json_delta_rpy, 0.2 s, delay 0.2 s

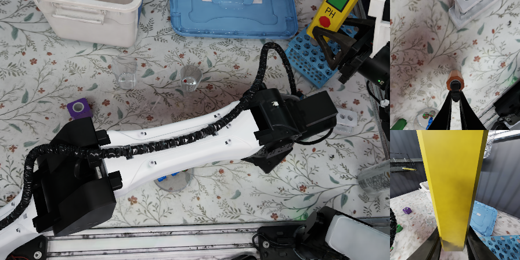R 351 -291 250, 74 66 -11, 66 -75 -3, 35. L 188 -197 82, 19 -22 -96, -74 -67 1, 12. Camera -1 3 694, 34 -12 -93, -4 -99 11

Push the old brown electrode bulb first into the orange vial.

{"right": {"grip": 0.00}, "left": {"position": {"x": 0.6, "y": 0.1, "z": 0.5}, "rotation": {"roll": 0.0, "pitch": 0.0, "yaw": -0.4}, "grip": 0.39}}
